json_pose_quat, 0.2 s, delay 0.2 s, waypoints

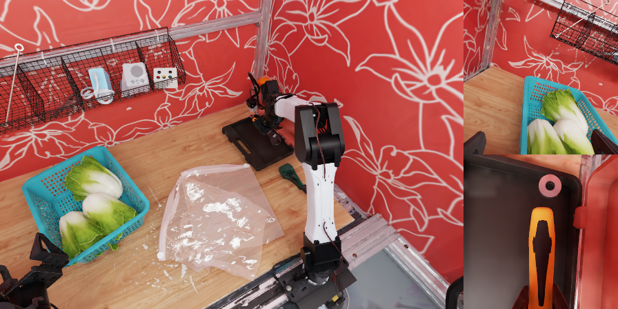R 507 -470 66, 46 -20 -87, 13 -95 28, 21. L 284 293 214, 99 15 -3, 15 -92 36, 94. Camera -88 2 742, 59 -32 -75, -47 -88 1
{"right": {"position": [0.507, -0.470, 0.066], "rotation": [0.124, 0.962, 0.095, 0.224], "gripper": 0.021}, "left": {"position": [0.284, 0.293, 0.214], "rotation": [0.078, 0.692, 0.183, 0.694], "gripper": 0.094}}

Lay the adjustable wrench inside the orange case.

{"right": {"position": [0.505, -0.474, 0.037], "rotation": [0.137, 0.962, 0.096, 0.215], "gripper": 0.000}}
